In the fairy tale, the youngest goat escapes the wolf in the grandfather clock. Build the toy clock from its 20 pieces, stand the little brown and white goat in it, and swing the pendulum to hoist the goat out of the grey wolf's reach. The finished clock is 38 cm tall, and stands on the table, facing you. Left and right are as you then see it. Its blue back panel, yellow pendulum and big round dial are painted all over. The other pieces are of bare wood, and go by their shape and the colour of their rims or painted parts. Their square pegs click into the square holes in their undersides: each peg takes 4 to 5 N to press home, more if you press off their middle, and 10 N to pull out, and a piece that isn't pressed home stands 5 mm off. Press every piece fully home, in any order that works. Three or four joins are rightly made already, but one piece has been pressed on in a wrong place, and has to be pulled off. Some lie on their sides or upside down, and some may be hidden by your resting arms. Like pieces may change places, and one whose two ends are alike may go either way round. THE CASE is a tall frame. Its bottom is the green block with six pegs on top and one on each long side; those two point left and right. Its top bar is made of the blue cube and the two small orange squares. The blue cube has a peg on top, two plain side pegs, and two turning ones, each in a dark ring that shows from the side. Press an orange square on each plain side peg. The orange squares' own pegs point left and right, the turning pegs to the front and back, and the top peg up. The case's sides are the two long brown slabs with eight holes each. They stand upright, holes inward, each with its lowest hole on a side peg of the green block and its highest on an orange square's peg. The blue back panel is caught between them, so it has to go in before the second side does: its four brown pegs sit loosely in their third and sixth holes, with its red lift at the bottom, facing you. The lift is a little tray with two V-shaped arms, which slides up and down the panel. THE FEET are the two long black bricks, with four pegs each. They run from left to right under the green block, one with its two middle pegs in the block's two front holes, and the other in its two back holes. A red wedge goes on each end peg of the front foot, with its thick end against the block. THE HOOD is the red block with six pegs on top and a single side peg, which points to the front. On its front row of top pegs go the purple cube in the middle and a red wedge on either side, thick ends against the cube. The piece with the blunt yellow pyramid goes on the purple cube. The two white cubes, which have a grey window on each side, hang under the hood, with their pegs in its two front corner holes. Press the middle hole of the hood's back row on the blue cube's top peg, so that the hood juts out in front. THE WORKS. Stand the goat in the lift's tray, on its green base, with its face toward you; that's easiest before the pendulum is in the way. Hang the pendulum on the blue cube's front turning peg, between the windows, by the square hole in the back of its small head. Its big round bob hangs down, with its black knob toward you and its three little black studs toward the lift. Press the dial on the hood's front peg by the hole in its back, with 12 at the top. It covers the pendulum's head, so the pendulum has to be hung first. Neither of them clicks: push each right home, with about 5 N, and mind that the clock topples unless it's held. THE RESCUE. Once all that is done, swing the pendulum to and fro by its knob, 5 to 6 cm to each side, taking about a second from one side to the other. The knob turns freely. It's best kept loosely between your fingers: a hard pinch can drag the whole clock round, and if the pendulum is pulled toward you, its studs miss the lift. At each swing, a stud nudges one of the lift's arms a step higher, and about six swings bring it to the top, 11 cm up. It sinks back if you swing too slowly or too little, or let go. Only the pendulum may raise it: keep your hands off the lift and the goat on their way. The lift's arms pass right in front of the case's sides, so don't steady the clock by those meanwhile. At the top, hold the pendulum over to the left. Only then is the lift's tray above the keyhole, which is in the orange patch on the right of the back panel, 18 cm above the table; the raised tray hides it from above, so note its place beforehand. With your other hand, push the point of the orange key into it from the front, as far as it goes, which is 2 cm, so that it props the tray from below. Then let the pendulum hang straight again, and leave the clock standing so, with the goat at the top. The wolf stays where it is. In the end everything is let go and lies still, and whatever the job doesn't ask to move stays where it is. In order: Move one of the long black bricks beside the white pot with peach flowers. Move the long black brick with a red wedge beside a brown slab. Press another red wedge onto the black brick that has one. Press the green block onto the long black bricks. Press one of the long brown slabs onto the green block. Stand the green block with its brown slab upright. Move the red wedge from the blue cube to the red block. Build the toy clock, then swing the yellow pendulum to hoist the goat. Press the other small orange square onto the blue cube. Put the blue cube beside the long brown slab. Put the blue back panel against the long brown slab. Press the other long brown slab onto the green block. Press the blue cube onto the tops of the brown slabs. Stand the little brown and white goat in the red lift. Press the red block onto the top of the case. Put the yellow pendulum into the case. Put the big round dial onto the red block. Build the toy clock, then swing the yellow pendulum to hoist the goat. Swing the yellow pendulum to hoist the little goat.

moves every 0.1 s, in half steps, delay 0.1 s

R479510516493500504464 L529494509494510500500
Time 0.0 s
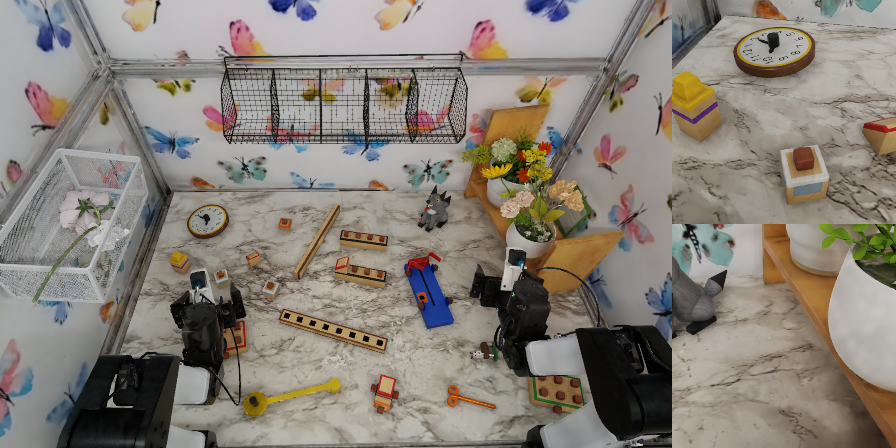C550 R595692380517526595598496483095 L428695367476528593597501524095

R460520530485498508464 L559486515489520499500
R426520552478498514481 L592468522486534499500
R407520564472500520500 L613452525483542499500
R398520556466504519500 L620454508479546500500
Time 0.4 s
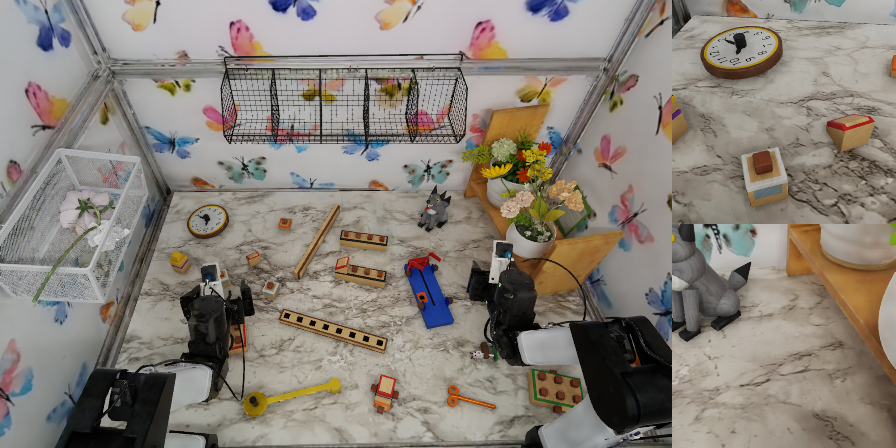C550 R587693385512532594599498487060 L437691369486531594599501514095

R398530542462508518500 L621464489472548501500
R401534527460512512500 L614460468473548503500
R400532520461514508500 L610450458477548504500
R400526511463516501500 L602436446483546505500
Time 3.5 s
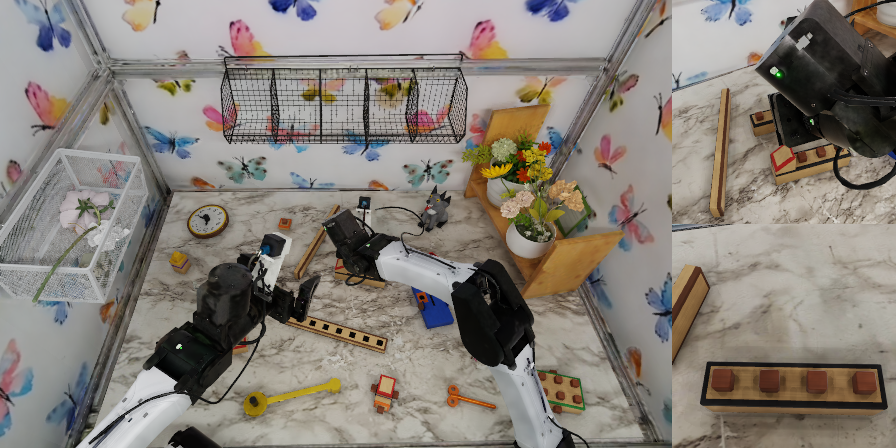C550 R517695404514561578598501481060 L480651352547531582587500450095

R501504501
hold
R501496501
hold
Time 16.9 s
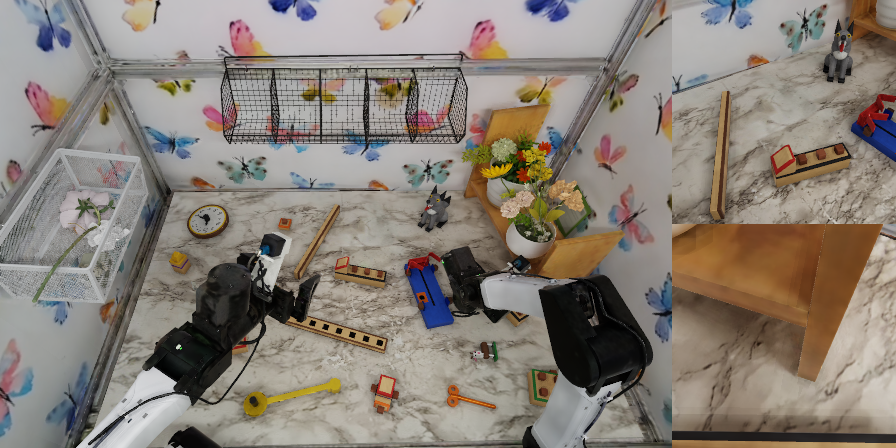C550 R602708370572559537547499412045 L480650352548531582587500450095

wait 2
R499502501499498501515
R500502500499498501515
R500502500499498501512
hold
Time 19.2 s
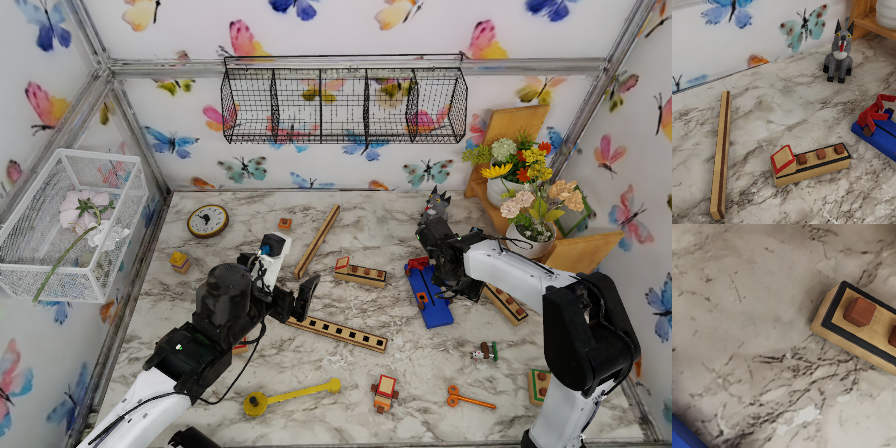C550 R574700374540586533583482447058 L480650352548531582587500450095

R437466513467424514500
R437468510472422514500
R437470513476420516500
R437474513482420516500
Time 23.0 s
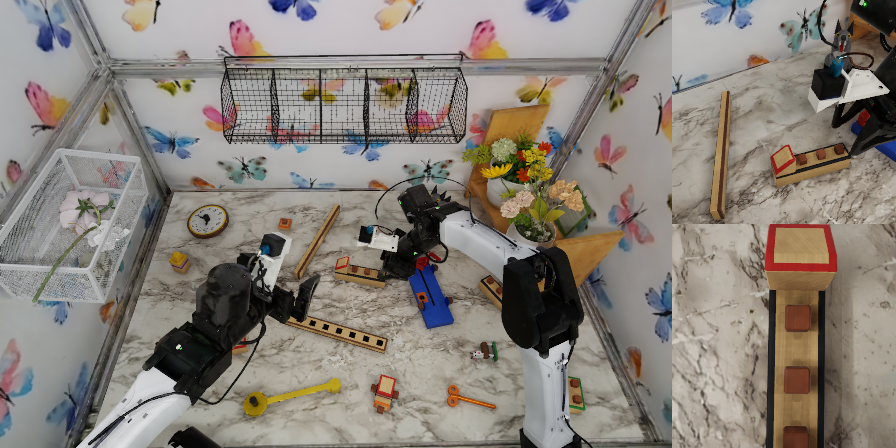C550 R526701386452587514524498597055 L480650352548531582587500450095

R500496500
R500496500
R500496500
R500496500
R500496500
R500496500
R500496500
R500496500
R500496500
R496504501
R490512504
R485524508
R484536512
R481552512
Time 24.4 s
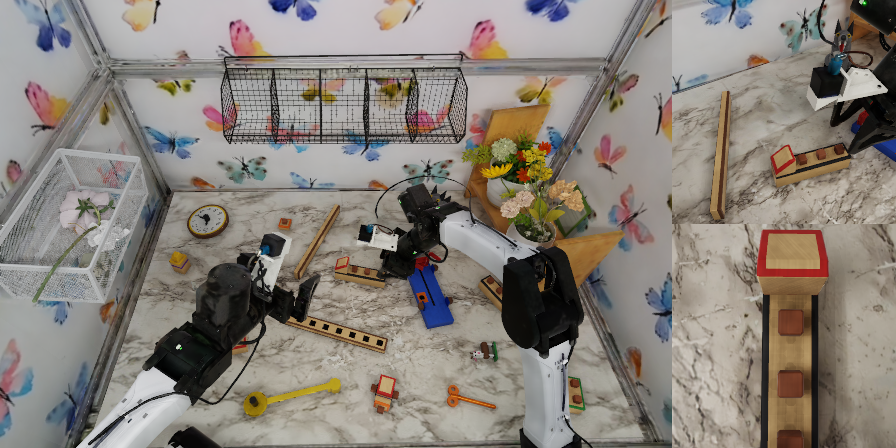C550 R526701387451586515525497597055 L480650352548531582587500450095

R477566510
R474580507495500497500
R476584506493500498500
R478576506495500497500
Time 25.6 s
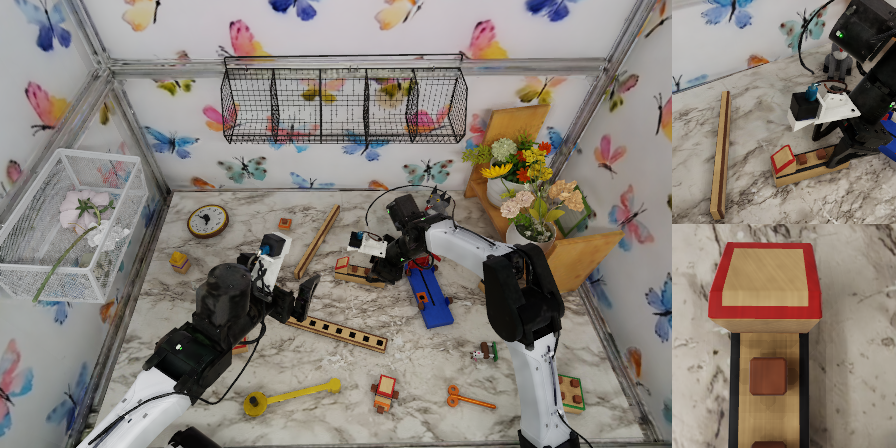C550 R520711390450585517525496597055 L480650352548531582587500450095

R489534494495500494500
R493534498496500496500
R497534500496500496500
R497534500496500496500
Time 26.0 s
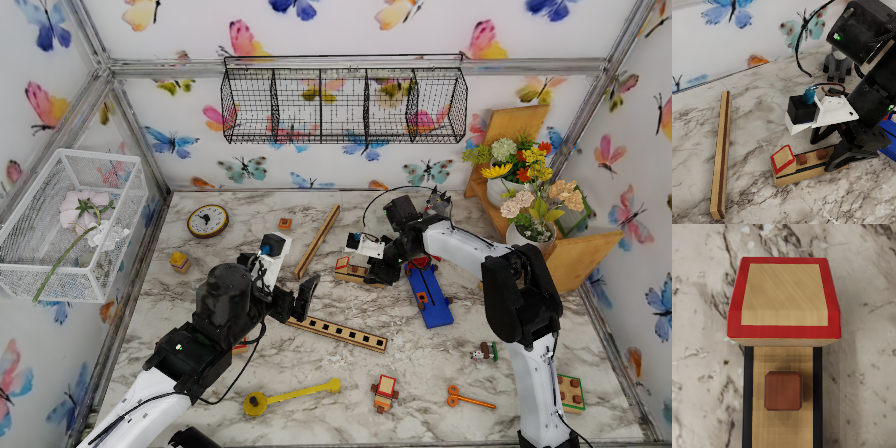C550 R519711389450585516525496597055 L480650352548531582587500450095

R499534499495500494500
R499534499495500494500
R499534499495500494500
R499534499495500494500
R499534499495500494500
R497530500496500496500
R499518501
R500504503
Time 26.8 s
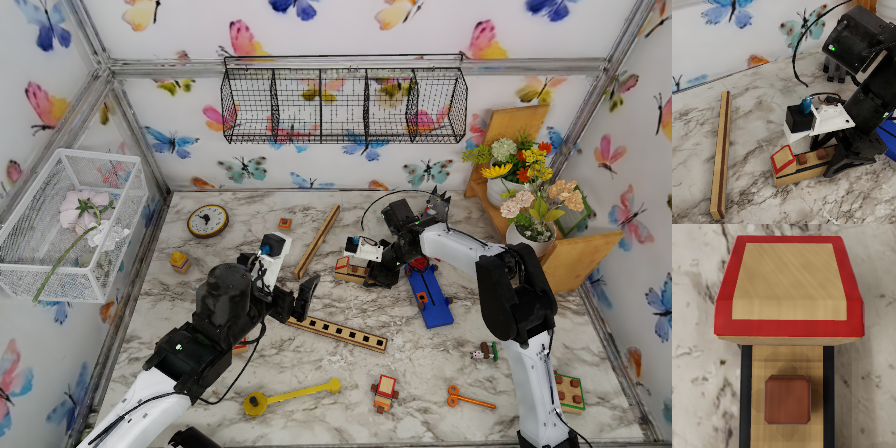C550 R519715389451586514524498597055 L480650352548531582587500450095

R500496506
R500496506
R500496506
R501496504
R501496504
R501498504
R501496504
R501496504
R501496504
R501498504501502499461
R501496504501502499461
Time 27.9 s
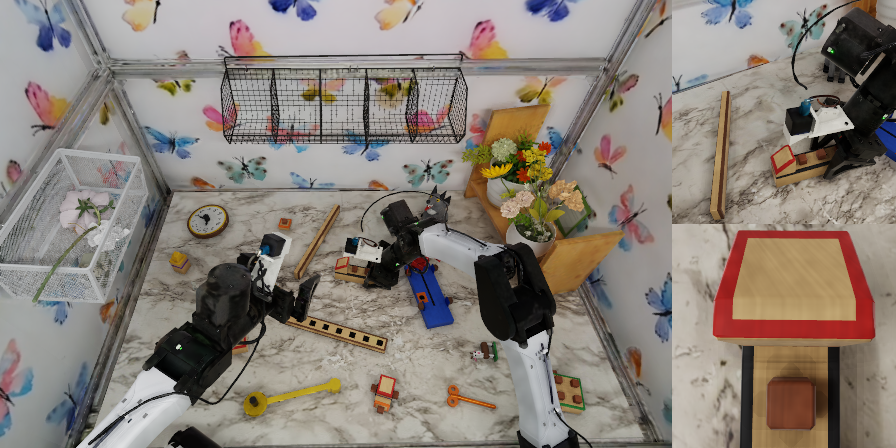C550 R519716389451586513524499597046 L480650352548531582587500450095

R501496504501500499479
R500496503501500499486
R500496503501500499485
R500496503501500501485
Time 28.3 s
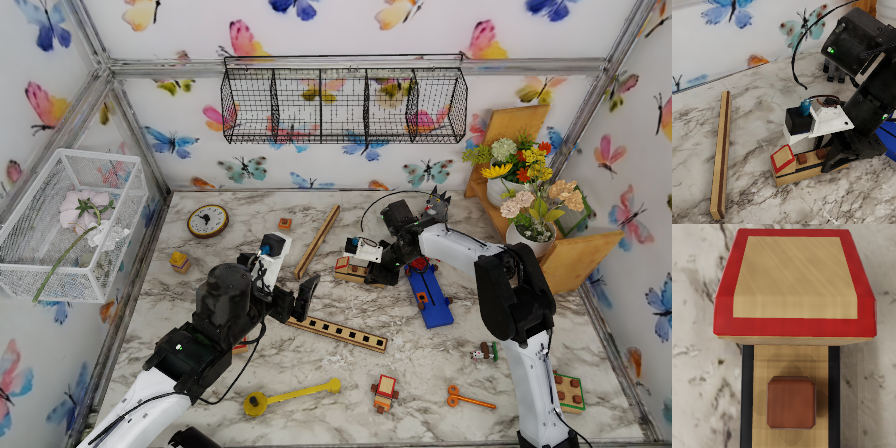C550 R519716389452586514525498597031 L480650352548531582587500450095

R500496503
R500498503
R500496503
R500496503
R500496503
R500498503
R500498503
R500496503
R500496503
R500496503
R500496503
R500496503
R500496503
R501478499500500500490
R502460496499500499490
R499436493
R495414494499500501490
R496410469504492504490
R497406446507484507490
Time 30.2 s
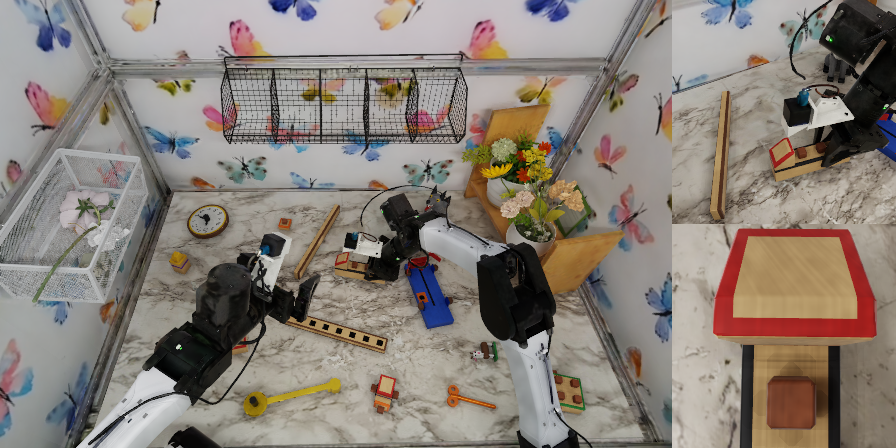C550 R519711389452587513525499597032 L480650352548531582587500450095

R506428417508476506490
R513452403507468505490
R514476407505468503490
R512498420505468503490
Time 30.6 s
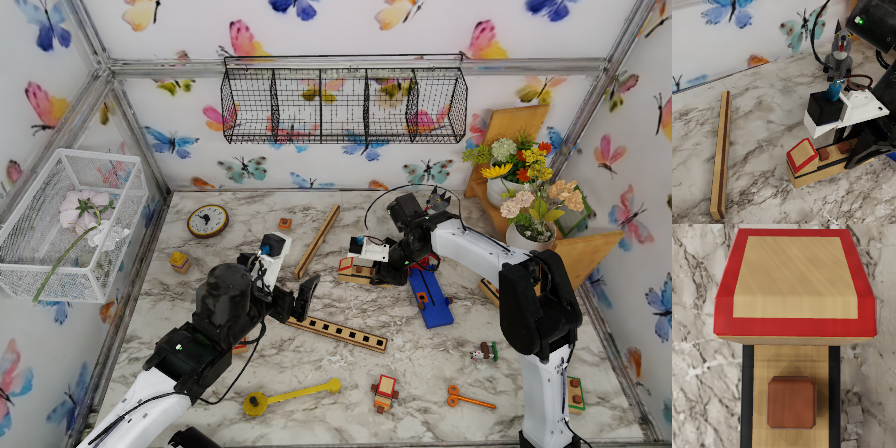C550 R521703378451587510517498599032 L480650352548531582587500450095

R510508430508470503490
R506518444505476506490
R499520460502484506490
R494512478504488507490
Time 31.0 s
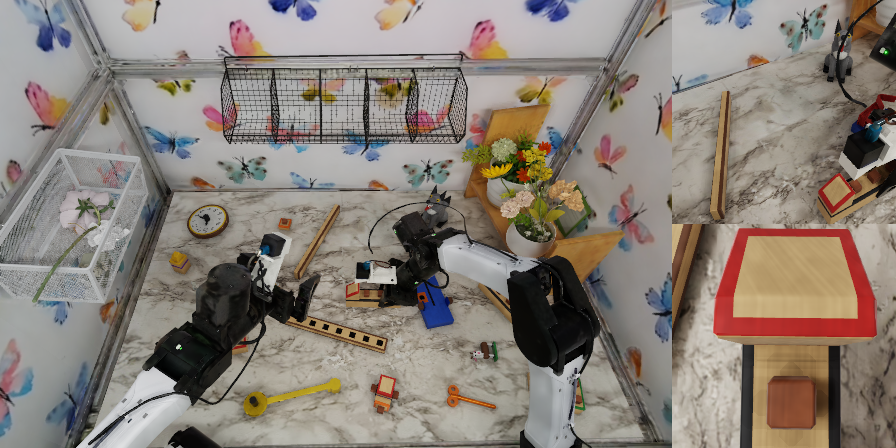C550 R525709367453588503506500600032 L480650352548531582587500450095

R491506487504492507490
R489508488504492507490
R489508488504494507490
R489510488501494507490
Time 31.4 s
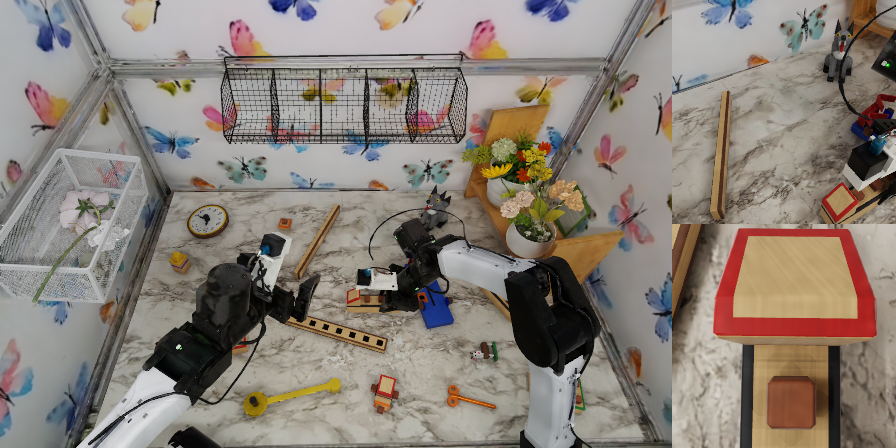C550 R525712367453588504505498600032 L480650352548531582587500450095

R489510488500494506490
R491510490500494506490
R491516487500494506490
R493520483497494505490
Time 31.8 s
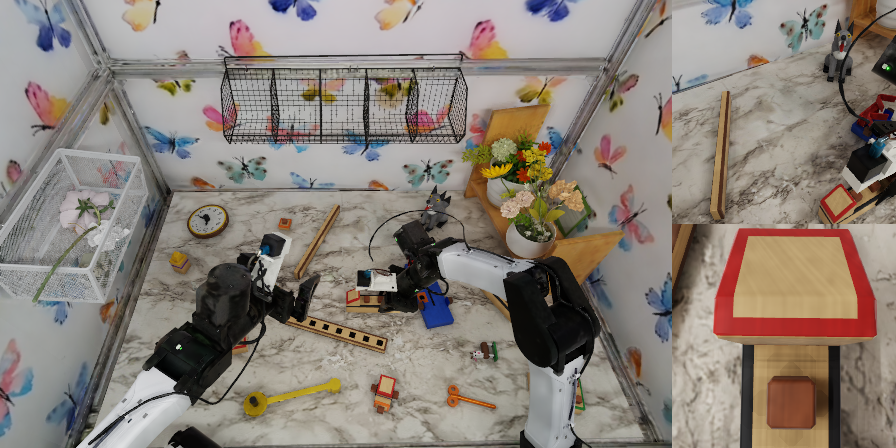C550 R525713367452587505505496600032 L480650352548531582587500450095

R493518483496494504490
R492512485496494504490
R496510490496494504490
R500510494496494504490
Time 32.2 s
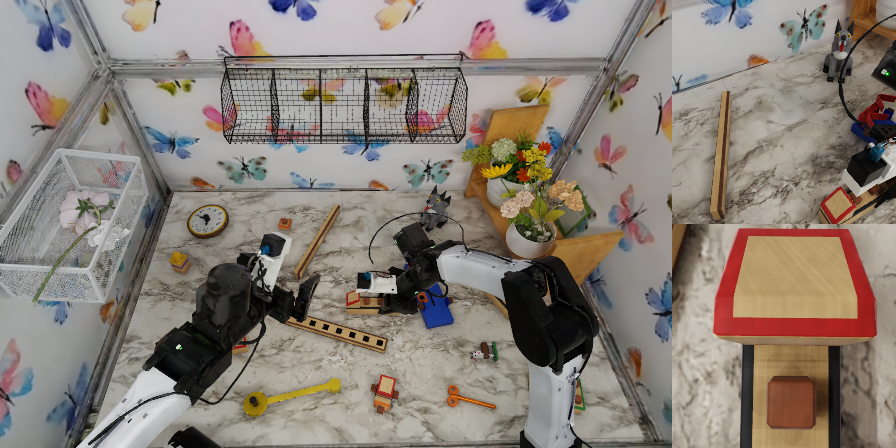C550 R525715367452587505505497600032 L480650352548531582587500450095

R500508497497494505490
R499504496498494504490
R498502494498494504490
R498502494497494503490
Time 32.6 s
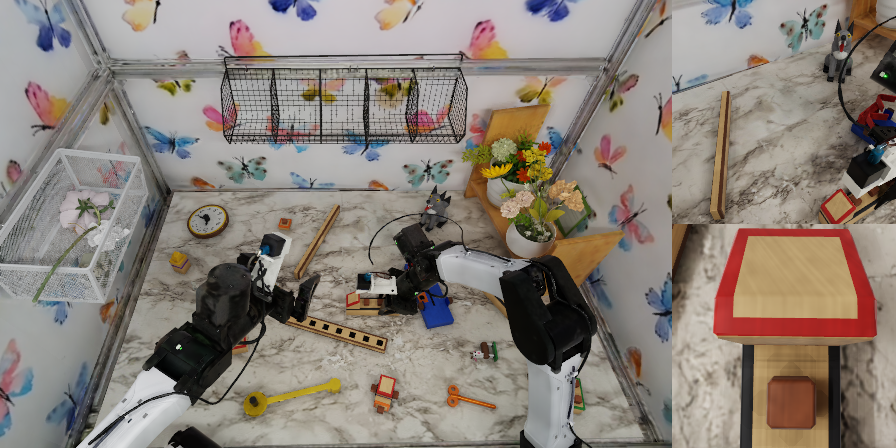C550 R525715367451587504503497600032 L480650352548531582587500450095

R498502494497496503490
R498502494
R498502494
R498502494
R498502494
R498502494
R498502494
R499502493
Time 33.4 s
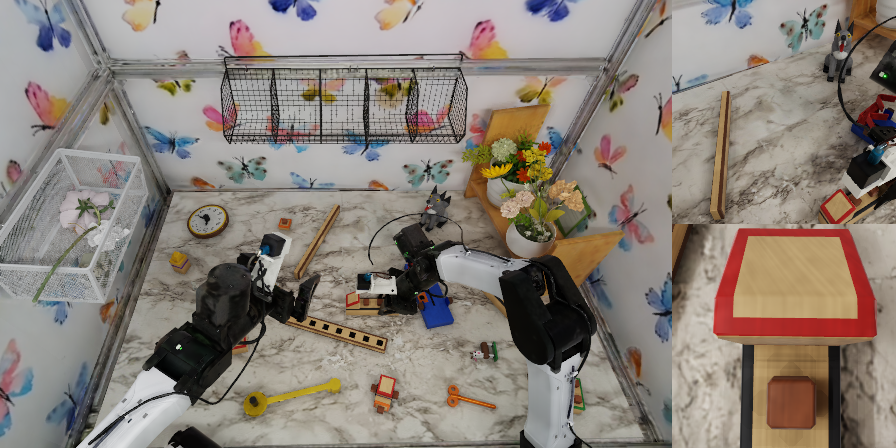C550 R525715367451587504503497600032 L480650352548531582587500450095

R500502494
R500502494
R502500496
R502500496
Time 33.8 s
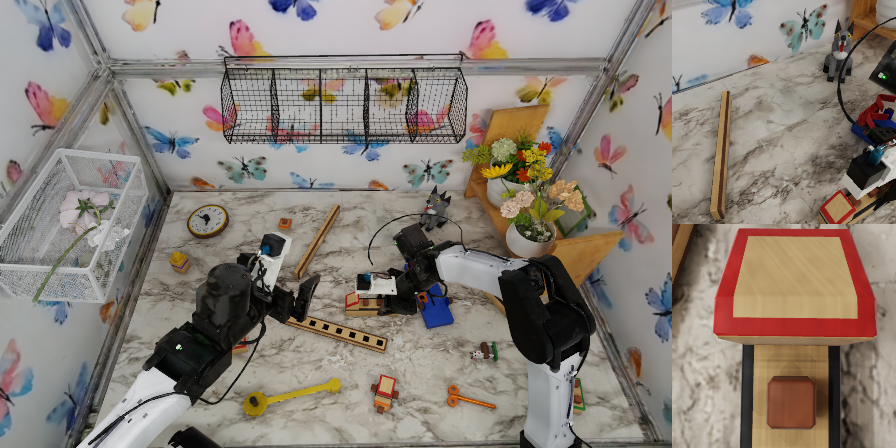C550 R525716367450587503502497600032 L480650352548531582587500450095

R501500499 L484522527487488501460
R501498501500500500490 L467544553474476501460
R501498501500500500523 L450564579459460502478
R503498500501500499523 L447576590446450503500
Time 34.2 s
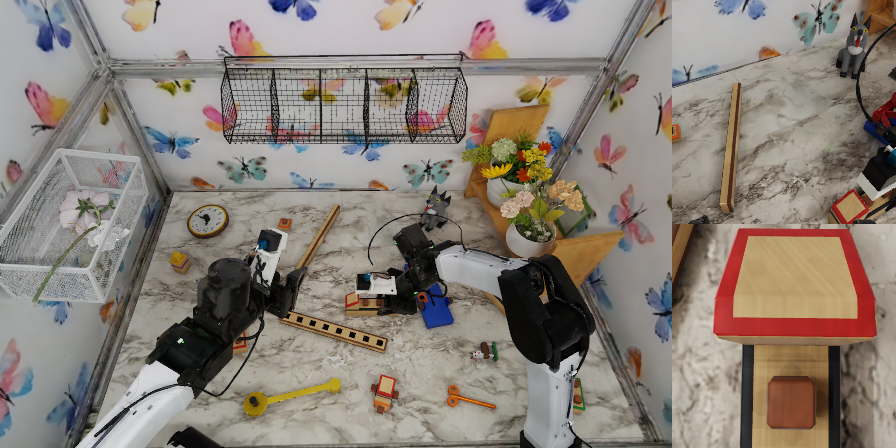C550 R524716367450587503502497600034 L477654357542536583590498456055

R503498500501500499518 L438576587445440501500
L429576579446434503500
L422576572449430503500
L418584567450430504500
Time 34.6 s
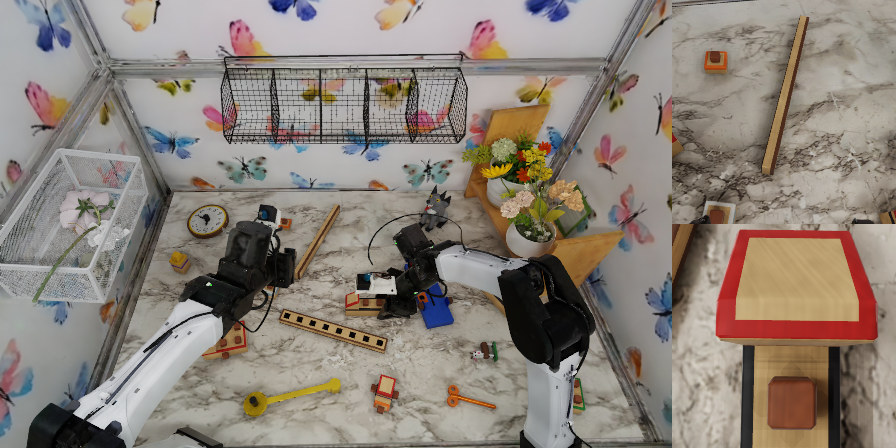C550 R524716367450587503502497600053 L470667372518560578598491484055

R512480495499500499500 L414592560452428506500
R522460489497500497500 L410596553453428507500
R530436495499502499500 L416594559460428503500
R535412503504502499500 L422592566469430501500
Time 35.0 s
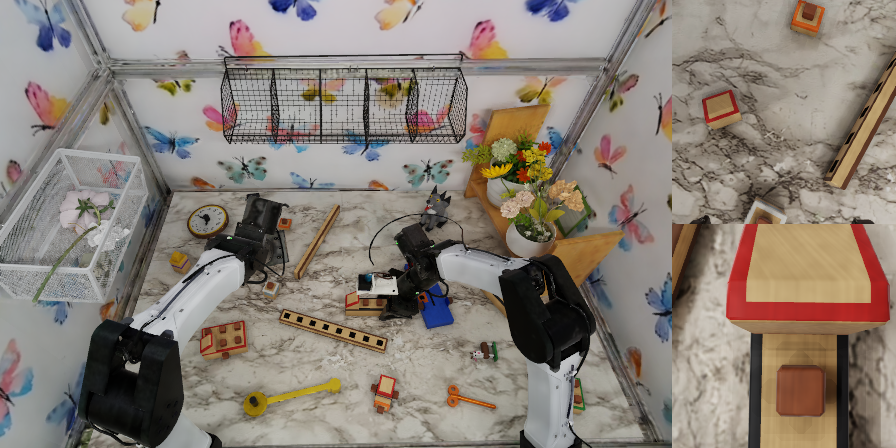C550 R526715366451587501502499600053 L459680385493577563598494519055

R539392511514512504500 L437582567480442499500
R542386508521522505500 L450572564487454498500
R548374479521540511500 L461562535489470499500
R552370453516556515500 L468554512487482503500
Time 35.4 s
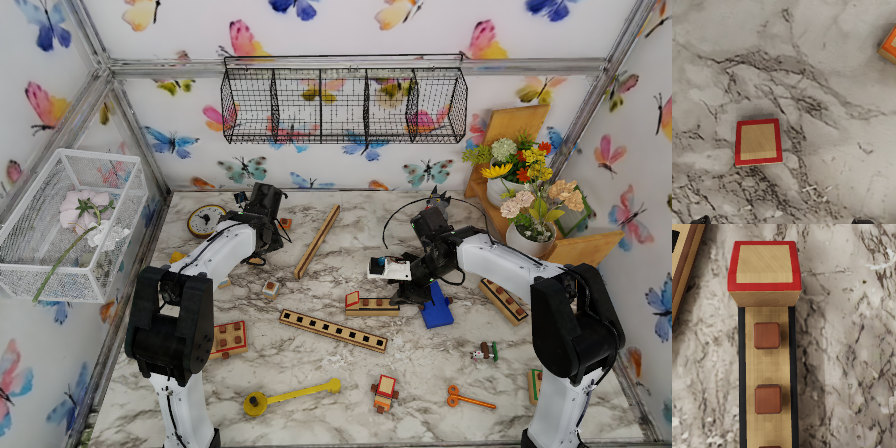C550 R531699368449585511508492599053 L451693397479584551589495545055

R556372437514570525500 L478538496490490506500
R558376435514576533500 L486524494493492507500
R562398434512578540500 L495506486494494505500
R560414436509578546500 L503496476494494505500
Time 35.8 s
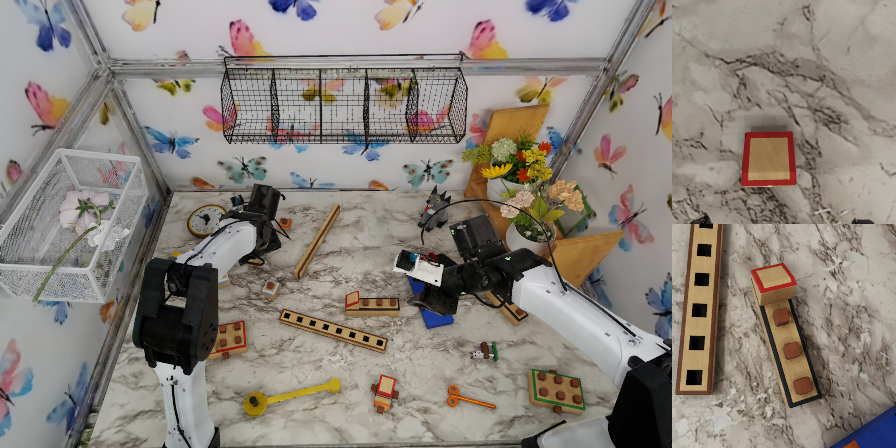C550 R540679356445576534537486592053 L449698398477585548587496549055

R559436437504576553500 L503496476494496505500
R555450438502572557500 L496496477494496505500
R548470452500562554500 L498496480494496505500
R541482461499554549500 L498494480495498507500
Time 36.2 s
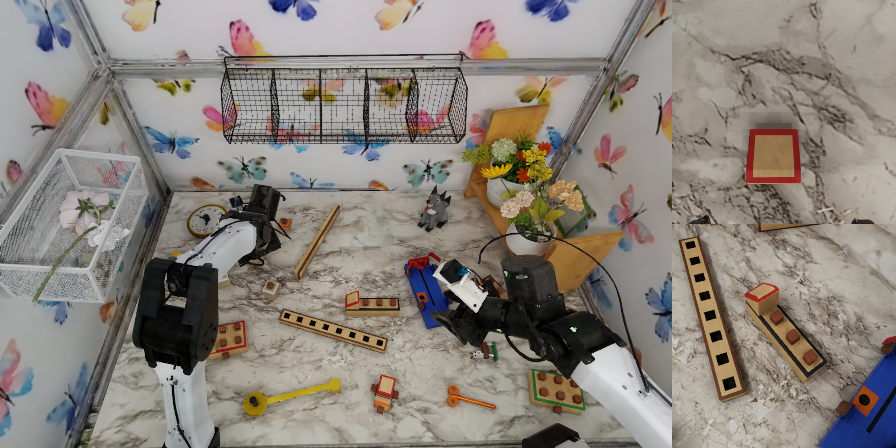C550 R549669342443561555566495575053 L448698398477585547586496550055

R528490480498542540500 L498494483497498505500
R518494487497532532500 L498494483497498505500
R511494501499522523500 L498494483497498505500
R508492509502516514500 L498494483497498505500
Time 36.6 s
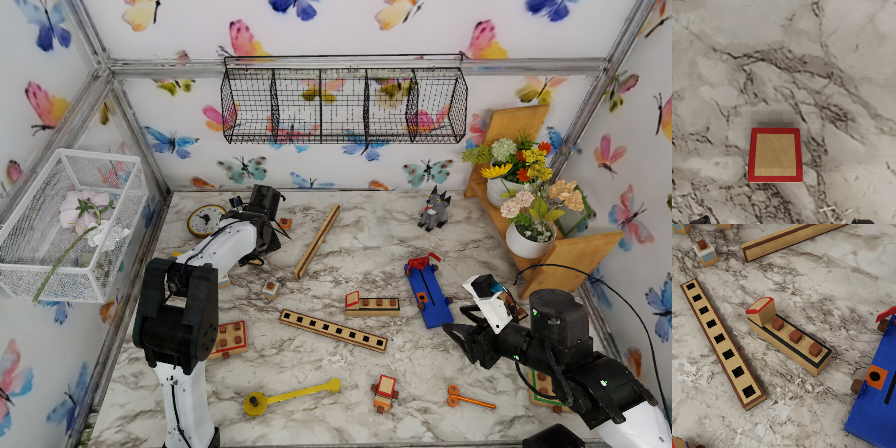C550 R553668335443551564578510562053 L448698397476585546586496551055

R501498510505512509500 L498494483497498505500
R494506508505510506500 L498494483497498505500
R497504508507508505500 L499496484496498504500
R501496513507510505500 L499498487
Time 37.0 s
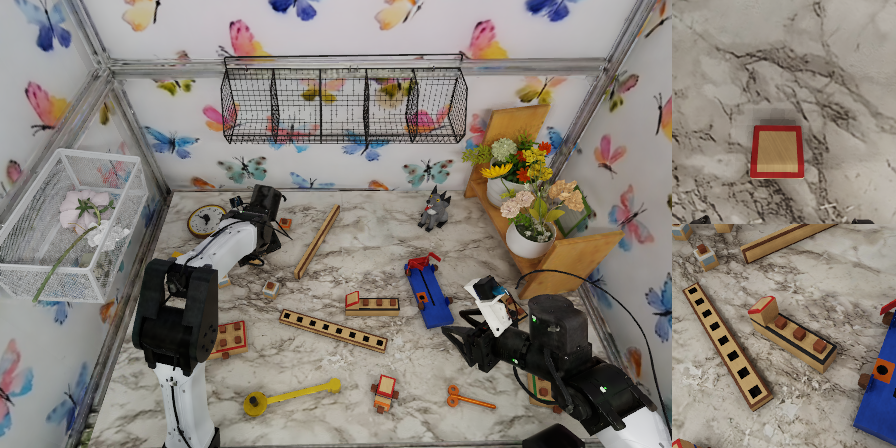C550 R552669334442551564579513560053 L448697397475585546586497551055

R506488516510510505500 L498502491
R505488514510510505500 L498502494
R503490513510508505500
R505490512508508503500
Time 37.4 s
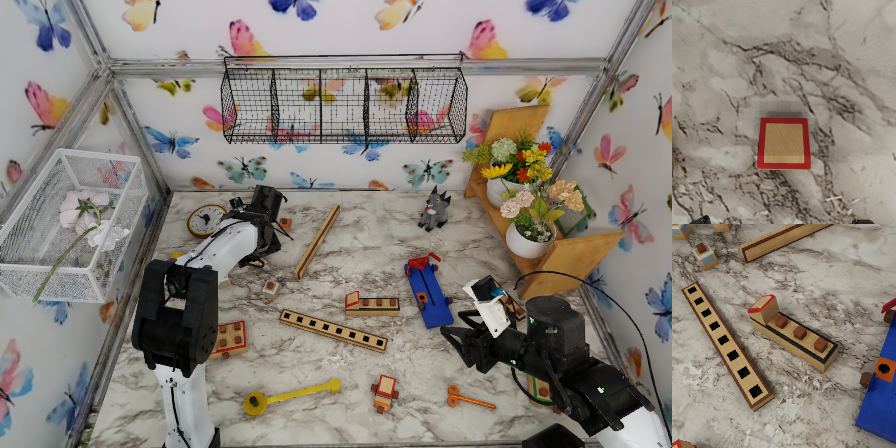C550 R552670335443551564579513560053 L448697396474585545586499551055

R504490510508506503500
R504490510508508503500
R504490510508508503500
R504490510508508503500
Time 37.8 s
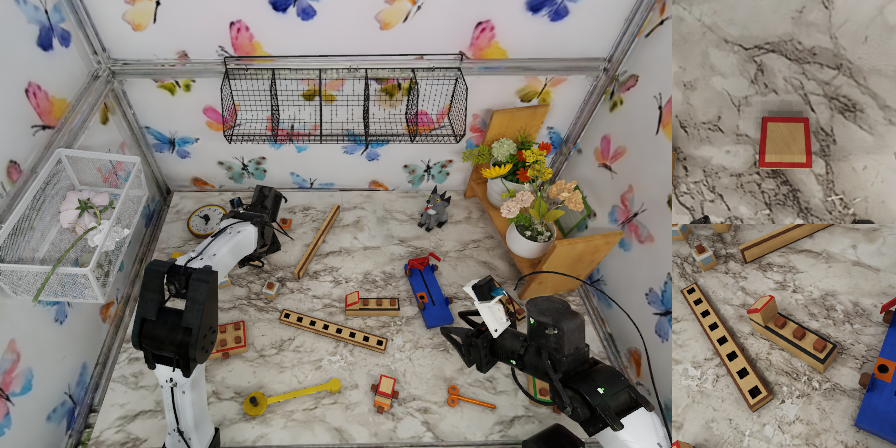C550 R552670335443551565579513559053 L448697395474586545586499551055

R504490510508506503500
R504490510507506505500
R504490510507506505500
R502492509505506503500
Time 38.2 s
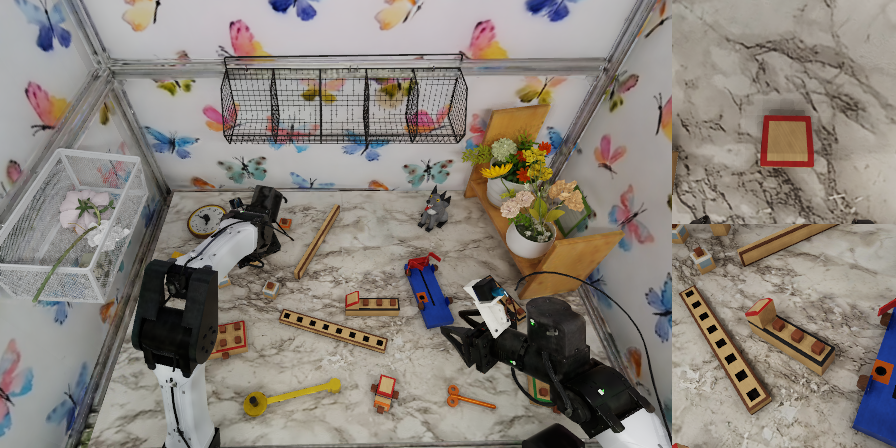C550 R552669335443550566580513559053 L448697395474586545586499551055

R502494509505504503500
R502494509505504503500
R502494509505504503500
R501494507505504503500
R501494507505504503500
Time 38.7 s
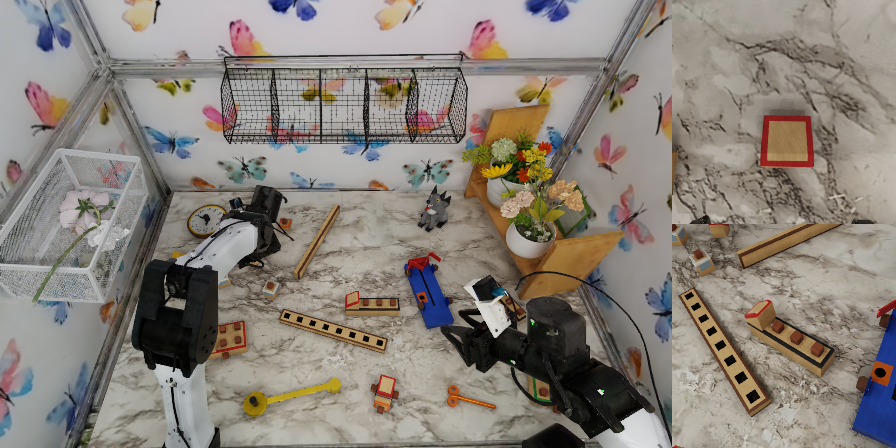C550 R552669335443549566580513559053 L448697395474586545586499551055

R502494509504504502500
R504494507504504502500
R504494507504504502500
R504494507504504502500
R501494507504504502500
R501494507504504502500 L498510504
R504494507504504502500 L498522507
R502494506504504502500 L498538513500502500500
R502494506504504502500 L496556514
R502494506504504502500 L495570518
R502496506 L492582521494504502500
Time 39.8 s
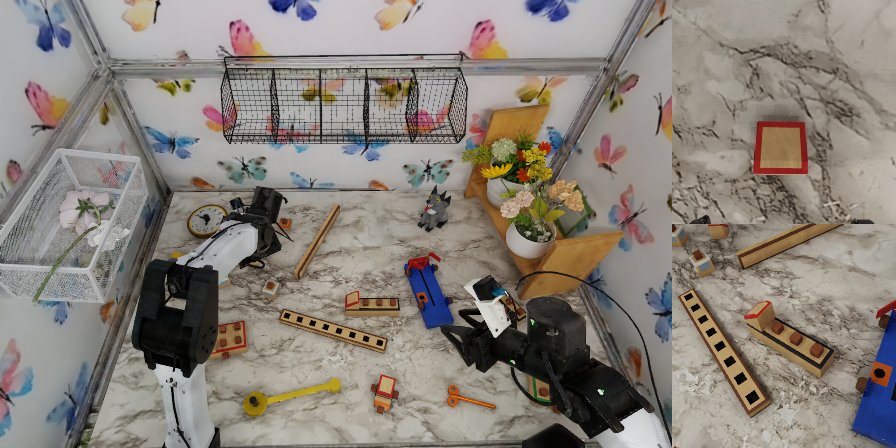C550 R553669335443549566580513559053 L448698396475585547586497551055

R501494507 L492584524494504502500
R501496504 L490580525494504502500
R501498504 L486568523
L483560523
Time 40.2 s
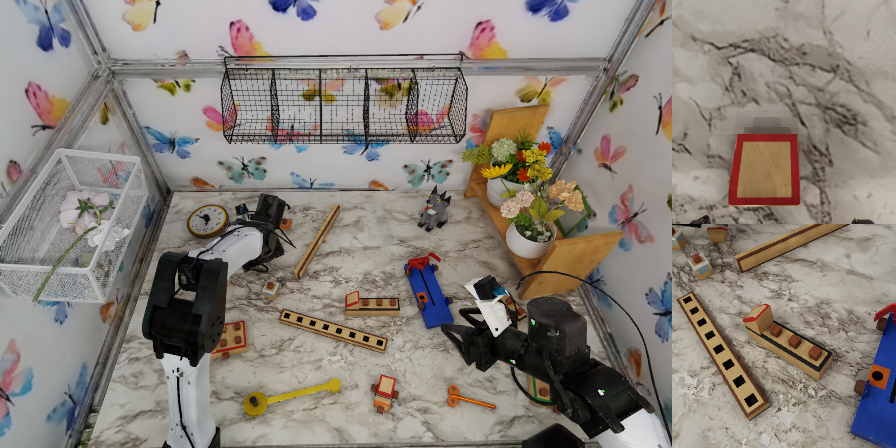C550 R553669336444549567580513558053 L449707399474585546587499550055

L483548520
L486540520
L491530516
L492526515
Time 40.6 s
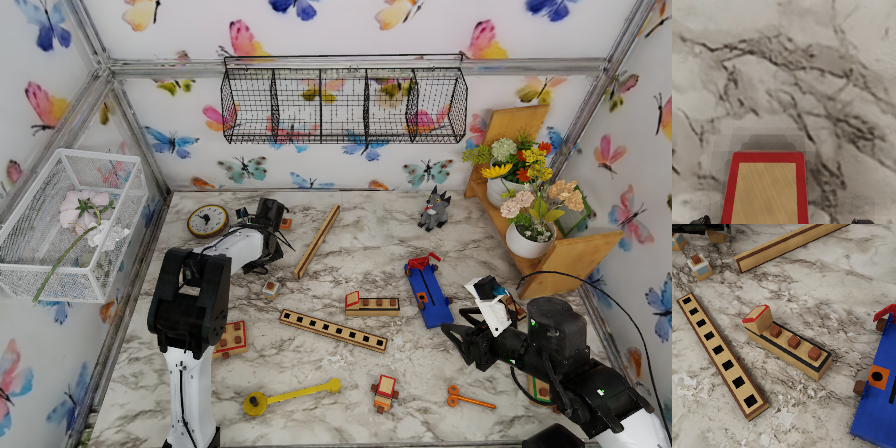C550 R553669336444548567580513558053 L448711401474585545586500550055

L488518516
L483514517
L482516516
L487520512
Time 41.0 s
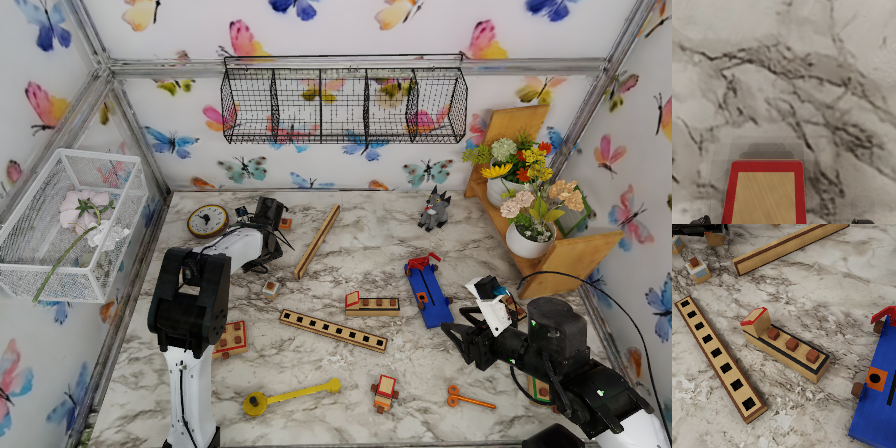C550 R553668336444548568581513558053 L447711402474585546586499550055

L491524508
L494524508
L494524508
L494524508
L494526508
L494526508
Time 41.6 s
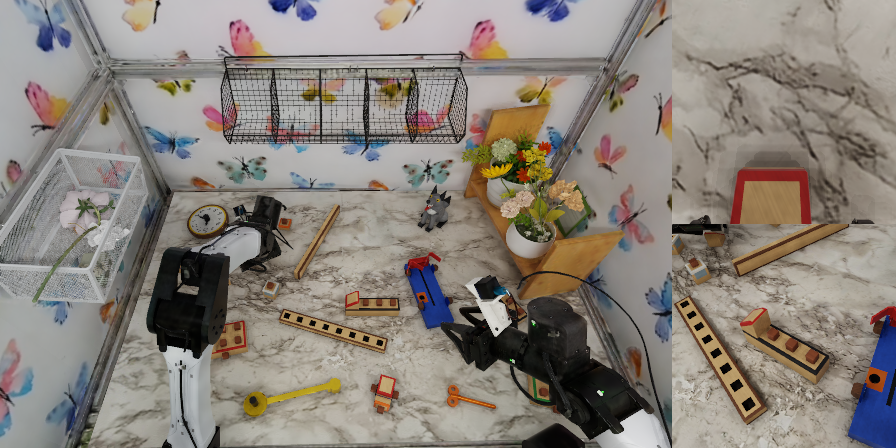C550 R553668336444548568581513558053 L446710402474585546586500550055

L494522505
L497516505
L497514505
L497514505
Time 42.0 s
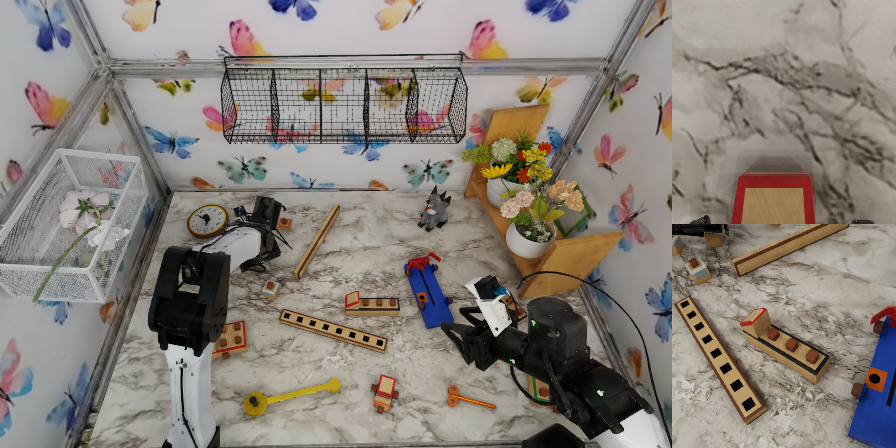C550 R553668336444548568581513558053 L446712402474585545587500550055

L497514505
L497514505
L497514505
L497514505
L500510503
L501504501
L503500503
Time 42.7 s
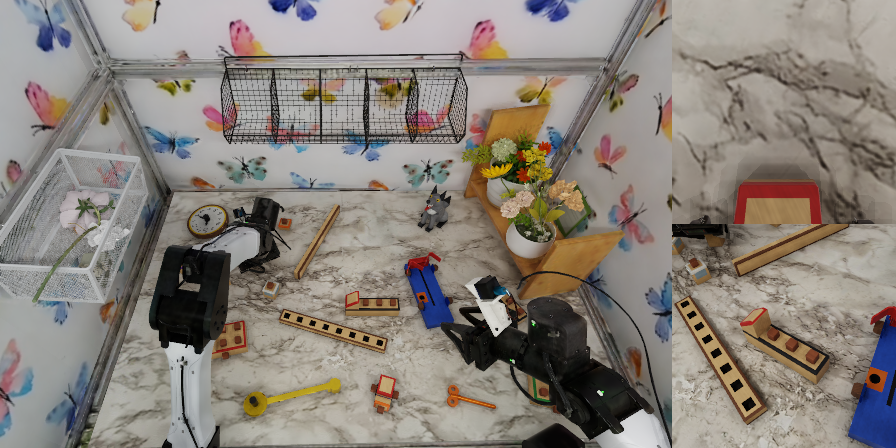C550 R553668336444548568581513558053 L445713402474586544587500550055

hold
hold
L501500501501500499461
L501500501501500499461
L501500501501500499479
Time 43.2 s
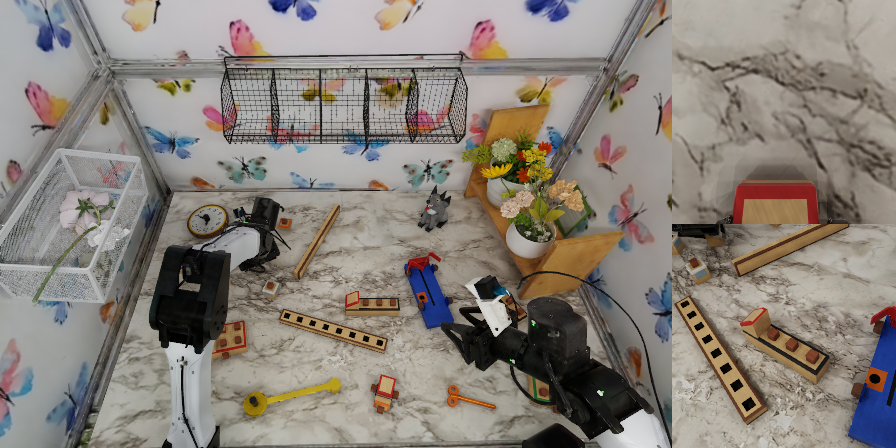C550 R553668336444548568581513558053 L445713403475586545587500550034

L500500500500500500486
L500500500500500500486
L500500500500500500486
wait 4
R508522509509494498500 L499480496
R519544518514490495500 L498462489496500501490
R525568526523484493500 L501440483494502500490
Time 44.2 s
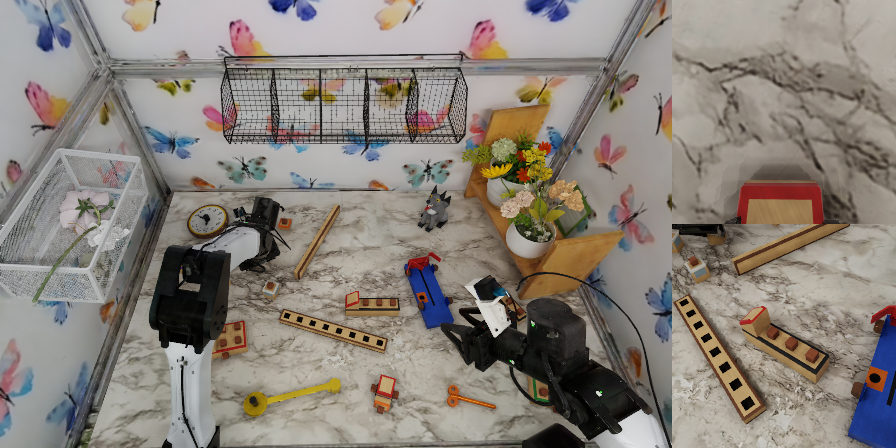C550 R554671337445548568581512557053 L446713403475586544587500550031

R521570530530476492500 L505420479492504497490
R507546523533472495500 L538408477492518494490
R497522521534470496500 L567402476489532491490
R489490515531476499500 L598420472488552492490
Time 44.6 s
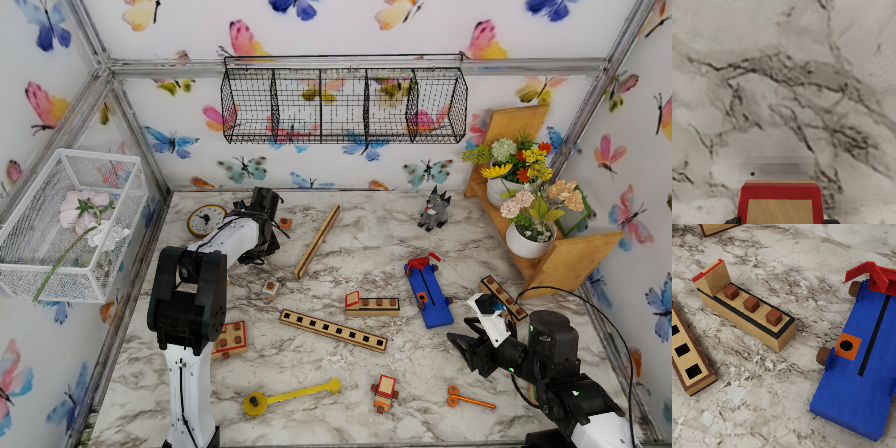C550 R560687340445548569580506560053 L447706402477588541588501547031

R485476510524480500500 L620442466485568495490
R488474505517486501500 L631460458485578498490
R494482502511490501500 L630466457486582499490
R497486503508492500500 L624464459490584498490
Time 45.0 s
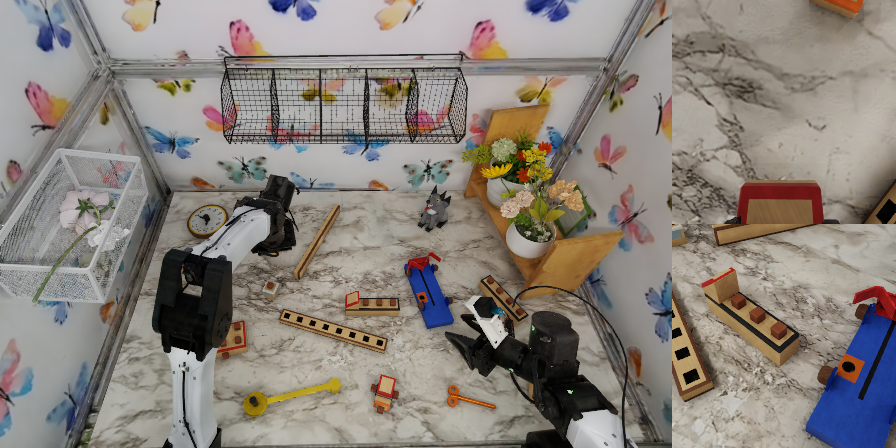C550 R559687342441542569576500566053 L463699400493591540598500518031

R499488501506494500500 L623462460493584495490
R496490501504494502500 L623466455496584496490
R496492501504494502500 L622470450496584496490
R496492501504494502500 L621476443497584497490
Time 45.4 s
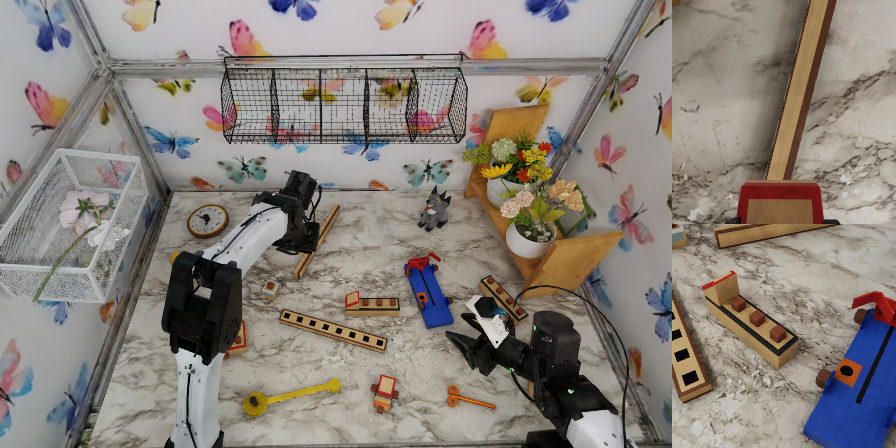C550 R559686342440541569575499566053 L481694397510592538598498478031

R497492500504496502500 L621478440499586496490
R497492500 L620486436500586494490
R497492500 L617492433502586493490
R497494500 L615498427502586493490
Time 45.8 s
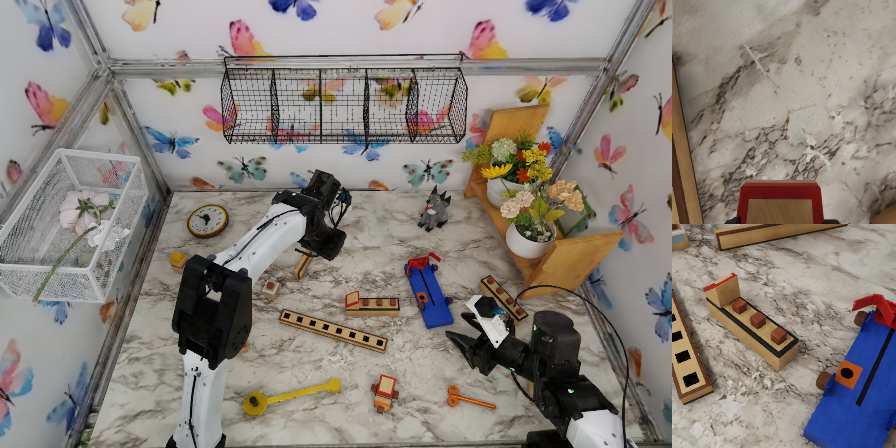C550 R559686342440541569575498566053 L498690390526591532581497441031

R497494500 L614498423502584490490
R497494500 L610498419503584489490
R497494500 L608498414505584488490
R497494500 L609496421509584486490
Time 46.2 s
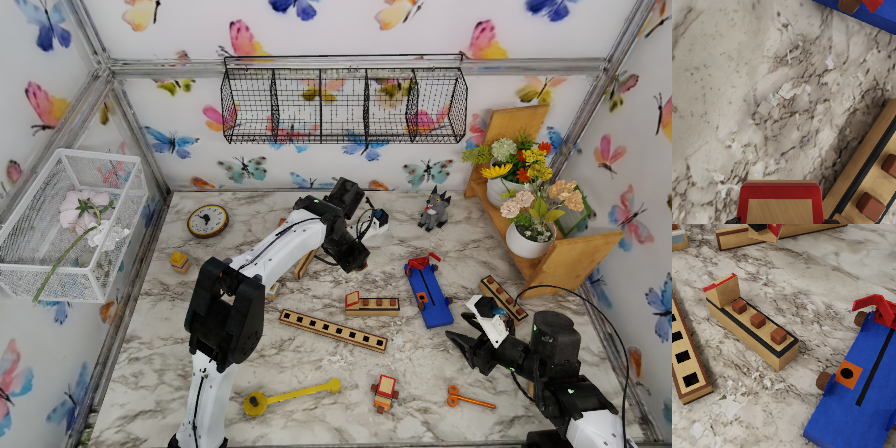C550 R559686342440540569575498566053 L514690381540589520551496414031

R497494500 L610492431514584485490
R497496500 L593510442516572488490
L571530445516560491490
L536548450504540496490
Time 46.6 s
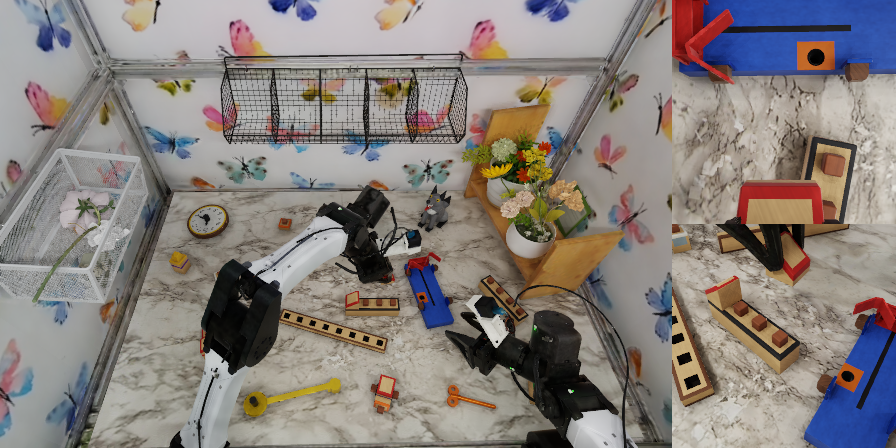C550 R559685342439540569574498567053 L529690373550586510516502401031

L511562455496524501490
L503544468493514501490
L507528475493508498490
L508510488495506497490
